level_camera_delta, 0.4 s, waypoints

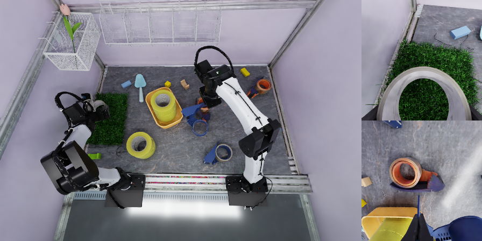R 114 673 368, 2 99 15, 36 13 -92, 3. L -472 755 378, -13 66 74, 99 0 17, 87. Camera 851, -3 93 38, 100 3 0

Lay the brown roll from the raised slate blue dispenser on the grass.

R500500500500500500497 L482525554500494499460
